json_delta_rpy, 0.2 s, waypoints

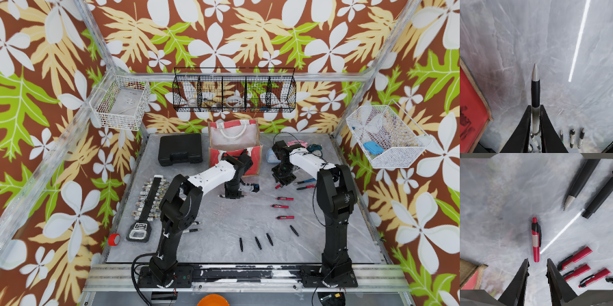R 392 -184 36, -1 0 -100, -82 -57 1, 29. L 316 49 60, 2 -1 -100, -100 3 -2, 10. Camera -105 63 901, 62 0 -78, 0 -100 0

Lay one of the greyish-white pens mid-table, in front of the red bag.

{"right": {"position": {"x": -1.7, "y": 3.5, "z": -2.1}, "rotation": {"roll": -0.4, "pitch": -0.1, "yaw": 1.1}, "grip": 0.32}, "left": {"position": {"x": -6.0, "y": -10.0, "z": -20.0}, "rotation": {"roll": 1.4, "pitch": 1.7, "yaw": 1.3}, "grip": 0.00}}
